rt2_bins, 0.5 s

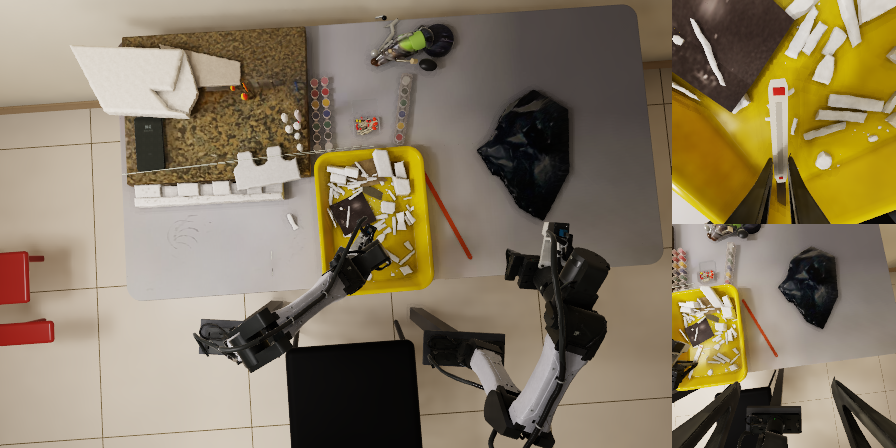R 272 -357 322, 50 0 -87, -1 -100 -1, 92. L 238 14 43, 15 -9 -98, -40 -92 2, 14. Camera 254 61 1347, 6 0 -100, 5 -100 0

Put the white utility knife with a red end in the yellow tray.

0 128 128 128 128 128 128 0 128 128 128 128 128 128 255
